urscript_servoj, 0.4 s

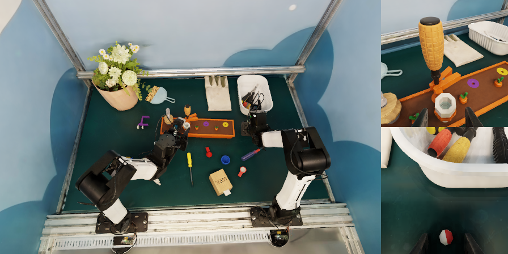R joints 7 109 46 16 7 8, 435 -275 14, 68 -5 -73, -7 -100 1, 41. L joints -38 99 32 52 -11 -2, 363 54 130, 86 -44 -25, -46 -89 -3, 38. Camera -88 44 935, 49 -2 -87, -3 -100 1
servoj([0.1308, 1.9039, 0.8032, 0.2779, 0.1181, 0.1441]) # right
rq_move(142) # right
servoj([-0.6719, 1.7230, 0.5612, 0.9032, -0.1997, -0.0286]) # left
rq_move(150) # left

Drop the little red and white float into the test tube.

servoj([0.1351, 1.9105, 0.8161, 0.2840, 0.1270, 0.1527]) # right
rq_move(140) # right
rq_move(152) # left
